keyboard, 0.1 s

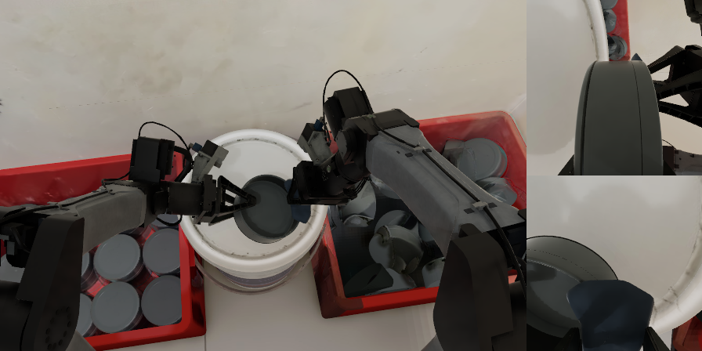R 72 636 264, -43 90 -2, 89 43 17, 47. L -32 638 254, 94 33 4, 33 -94 -7, 43. Camera 718, 0 90 44, 100 0 0

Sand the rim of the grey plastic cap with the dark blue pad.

R> a8 r3 s11 k1 e7 x43 L> x43
